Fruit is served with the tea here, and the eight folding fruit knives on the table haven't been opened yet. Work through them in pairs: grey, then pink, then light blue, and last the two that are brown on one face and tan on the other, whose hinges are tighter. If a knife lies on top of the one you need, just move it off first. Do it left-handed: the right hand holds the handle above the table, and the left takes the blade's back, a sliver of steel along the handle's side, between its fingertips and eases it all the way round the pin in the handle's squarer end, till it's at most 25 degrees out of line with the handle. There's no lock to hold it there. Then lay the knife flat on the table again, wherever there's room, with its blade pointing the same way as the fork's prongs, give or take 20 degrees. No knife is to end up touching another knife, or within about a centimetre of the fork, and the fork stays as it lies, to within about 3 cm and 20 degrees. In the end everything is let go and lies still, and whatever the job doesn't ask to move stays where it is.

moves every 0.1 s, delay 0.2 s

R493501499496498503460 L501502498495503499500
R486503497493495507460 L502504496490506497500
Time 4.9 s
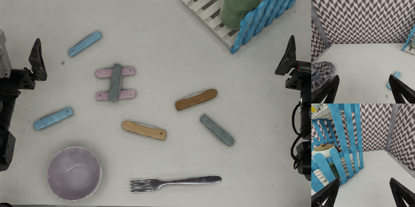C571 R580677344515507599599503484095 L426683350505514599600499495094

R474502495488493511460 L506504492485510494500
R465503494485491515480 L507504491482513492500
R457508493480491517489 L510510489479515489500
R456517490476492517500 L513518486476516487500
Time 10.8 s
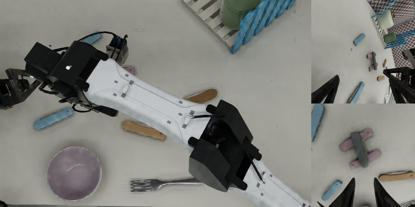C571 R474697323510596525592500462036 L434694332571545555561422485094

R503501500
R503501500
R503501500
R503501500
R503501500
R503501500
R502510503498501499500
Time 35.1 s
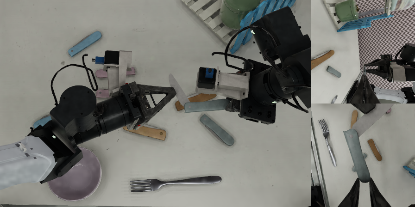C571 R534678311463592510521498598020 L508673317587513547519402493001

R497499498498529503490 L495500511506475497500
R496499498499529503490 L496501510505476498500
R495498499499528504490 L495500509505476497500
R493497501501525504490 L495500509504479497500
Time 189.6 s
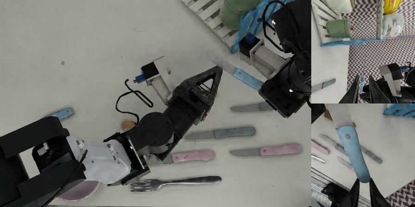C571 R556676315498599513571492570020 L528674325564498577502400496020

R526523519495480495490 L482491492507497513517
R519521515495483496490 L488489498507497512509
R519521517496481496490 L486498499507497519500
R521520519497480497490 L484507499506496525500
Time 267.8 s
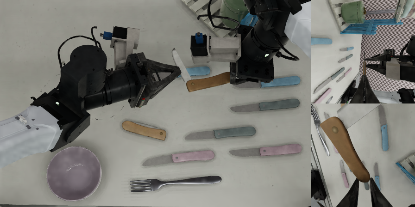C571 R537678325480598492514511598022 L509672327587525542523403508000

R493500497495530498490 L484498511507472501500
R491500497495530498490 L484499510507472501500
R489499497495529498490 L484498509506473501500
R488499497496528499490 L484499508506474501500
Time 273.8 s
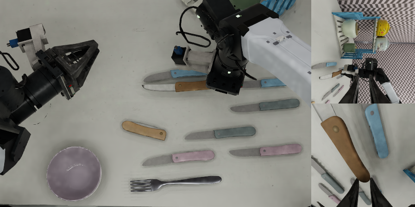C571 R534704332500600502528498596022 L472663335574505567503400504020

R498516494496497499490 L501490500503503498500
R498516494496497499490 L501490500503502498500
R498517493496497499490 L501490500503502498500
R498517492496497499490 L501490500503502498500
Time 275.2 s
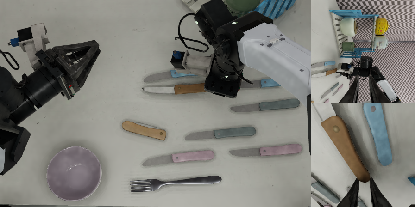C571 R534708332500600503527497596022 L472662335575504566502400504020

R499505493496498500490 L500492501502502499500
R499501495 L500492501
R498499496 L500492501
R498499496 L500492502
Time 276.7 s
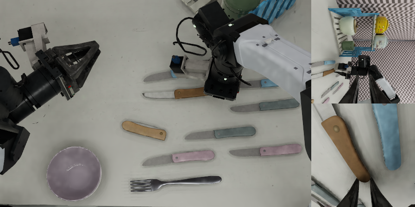C571 R534711331501600500525500597029 L472661335576503565502400503020

R499497496 L500497501
R499491497 L500497501
R499485497 L500497501
R498472497 L500497501
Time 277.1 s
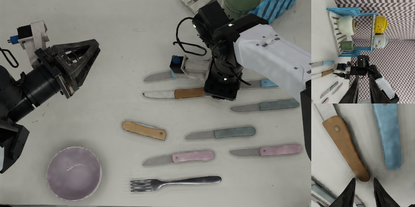C571 R534711331501600500525500597035 L472661335576503565502400502020

R497458500 L500497501
R486454493 L500497501
R477455483 L500497501
R468463473 L500497501
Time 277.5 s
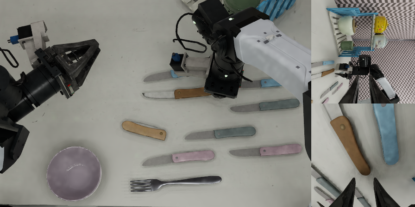C571 R534705331502600498525501597035 L472661335576503565501400502020

R465470470
R466474473500505501500
R466479474501506502500
R465483475501507502500
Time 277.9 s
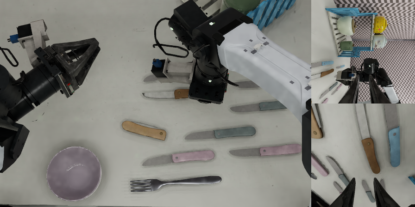C571 R522699323503600497520502598035 L472660335576502565501400502020

R466488475501507502500
R467493478501507502500
R470500482501507502500
R475504486500506501500
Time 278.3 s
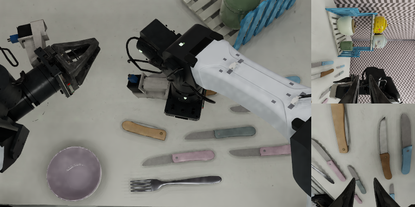C571 R511697314503600498521501598035 L472660335576502565501400502020

R478507490500506501500
R481505494501505502500
R484503497501505503500
R486503499501504503500
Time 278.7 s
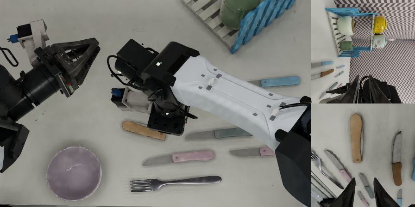C571 R505700309504600498523501597035 L472660335576502565501400502020

R489505499501504502500
R490506498500503501500
R490506497500503501500
R491506497500503501500
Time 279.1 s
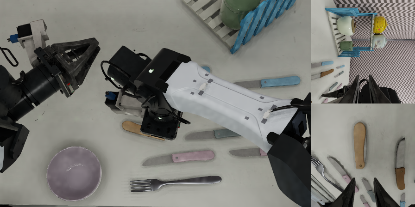C571 R502701308503600499524501597035 L472660335576502565501400502020

R492506498500503501500
R494504499500503501500
R496502499
R497501500
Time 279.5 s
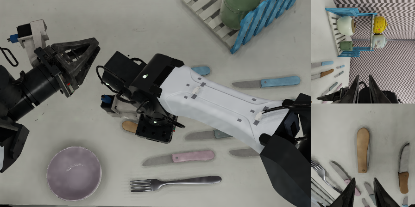C571 R500703307502600499525500597035 L472660335576502565501400502020

R498501499
R498501500
R498500500
hold
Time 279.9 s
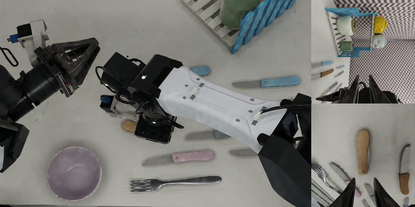C571 R500703307502600499526500597035 L472660335576502565501400502020

hold
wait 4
R498499500
R498499500
hold
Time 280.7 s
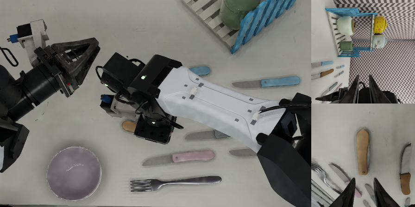C571 R500703307503600499527501596035 L472660335576502565501400502020

hold
hold
R499498501
hold
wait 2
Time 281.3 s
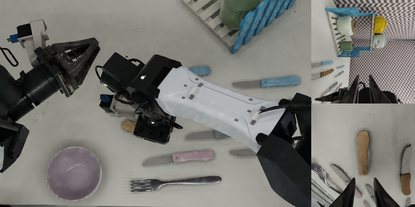C571 R499703307502600499527501596035 L472660335576502565501400502020

R500506500
R499511499501500501500
R499515499
R501514498
R501513499
R502513499
R503514498
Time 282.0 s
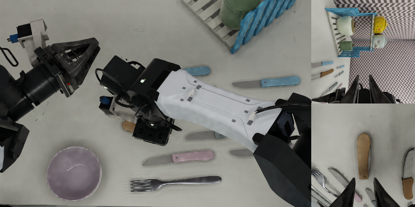C571 R499706307501600500527500596035 L472660335576502565501400502020

R504513498
R503513498
R503513499
R503511498
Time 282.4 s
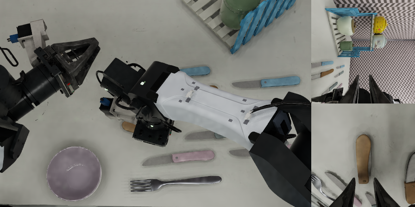C571 R498708307500600500527500596035 L472660335576502565501400502020

R503509498
R504506498
R504505498
R504505497
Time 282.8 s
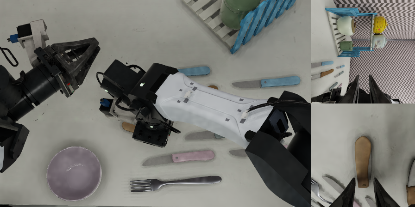C571 R498710307500600500527500596035 L472660335576502565501400502020

R505505497
R505505497
R505505497
R504505497
R504505497
R504504498
R503503499
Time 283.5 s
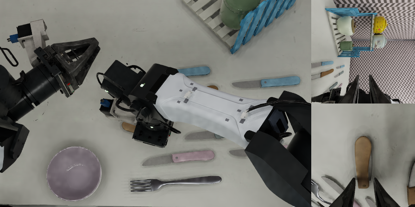C571 R499710307500600500527500596035 L472660335576502565501400502020

R503503499
R503503499
R503503498
R503503499
R503502499
R502502499
R502502499
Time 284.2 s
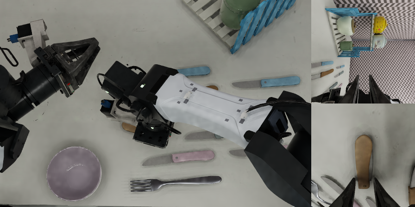C571 R499711307501600499527500596035 L472660335576502565501400502020

R502502499
R502502499
R502502499
R502502499
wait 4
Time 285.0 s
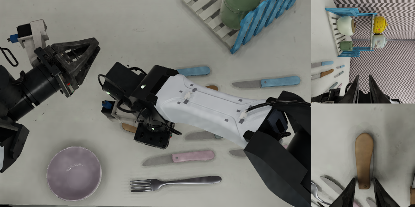C571 R499711306501600499527500596035 L472660335576502565501400502020

R500500500500500500464
R500500500500500500464
R500500500500500500476
R500500500500500500476
R500500500500500500476
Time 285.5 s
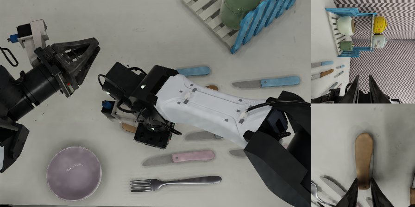C571 R499711306501600499527501596025 L472660335576502565501400502020

hold
R501494501
R500487501
R500473501
R500458500
R500460503501495501490
R503468504501490501490
R507476505501483501490
R508479509501478501490
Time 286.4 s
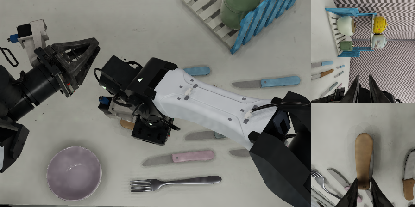C571 R499705307503600498525501597025 L472660335576502565501400502020

R508480513502475503490
R508482516502474503490
R508486517502473503490
R508489516502472503490
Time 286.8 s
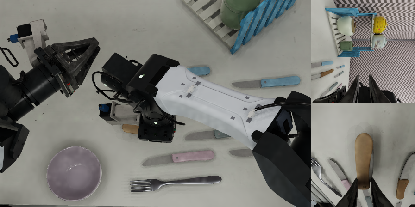C571 R501705308504600497505503600025 L472660335576502565501400502020

R506492513502475503490
R504495512502478503490
R503500509502485503490
R502505507502491502490
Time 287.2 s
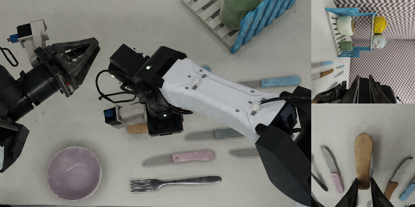C571 R503705310504600497482503598025 L472660335576502565501400502020

R502506505501495502490
R501505506502497502490
R501504506501498502490
R502505505
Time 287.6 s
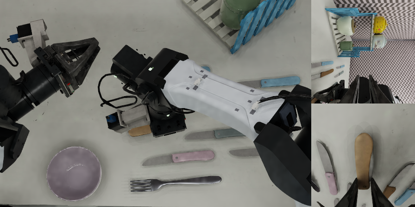C571 R503707311503600498475503597025 L472660335576502565501400502020

R502505505
R502506505
R502506504
R502505504
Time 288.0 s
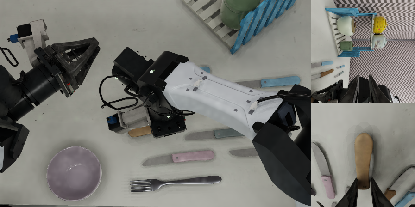C571 R503709311502600499475501597025 L472660335576502565501400502020

R503504504
R503502504
R503501504
R504501503
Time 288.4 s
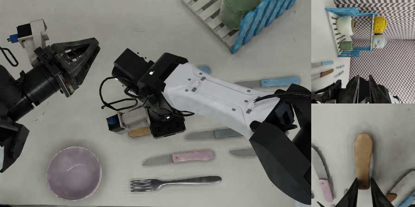C571 R502710311501600499475501597025 L472660335576502565501400502020

R504500503
R504500503
R504500503
R504500503
R504500503
R504500503
R504500503
R503500502
R502500501
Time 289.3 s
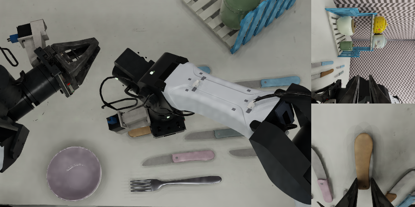C571 R503710312501600499475501597025 L472660335576502565501400502020

hold
hold
hold
R500500499500500499514 L502506504502501502500
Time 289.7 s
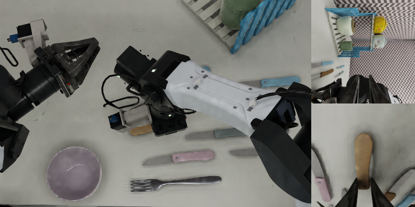C571 R503710312501600499474501597025 L472660335576502565501400502020

R500500499500500499512 L503512509504502505500
R501499499500500499511 L506522517507503508500
R501497499 L508526523510504511500
R500491499 L508519520512505510500
R500485499 L506510515513505509500
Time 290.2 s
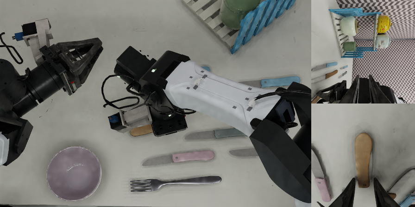C571 R503711312502600499474501597036 L474668339577506563507400501020

R499472500 L504500507511504506500
R498459502 L503496503508503504500
R498464501501523501500 L502498500505502502500
R500472499501546501500 L501500500503501501500
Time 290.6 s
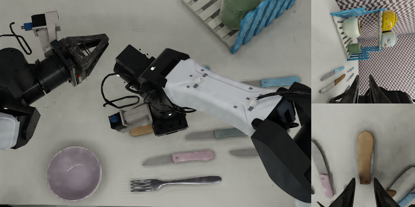C571 R503706312503600498475503597036 L475670343579506561513401492020

R502481497501565501500
R501483499502576501500 L500502500
R499483501503581502500 L500503500
R499483501504584502500 L500503500
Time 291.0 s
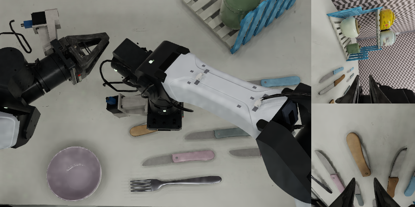C571 R504704312504600496520503598036 L475670343580505560513401491020

R498484501504585502500 L500503500
R499484501504586501500 L500504500
R499485501504586501500 L500504500
R499485501504586501500 L500504500
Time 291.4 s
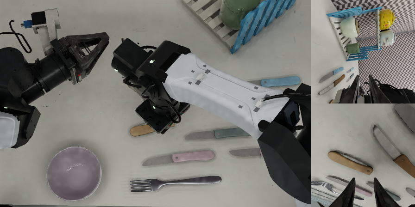C571 R504704312503600496583499555036 L475670343580505560513401490020

R499485502504587501500 L500504500
R499485502504587501500 L500504500
R489479499504569501500 L500504500
R479473495504551501500 L500502500
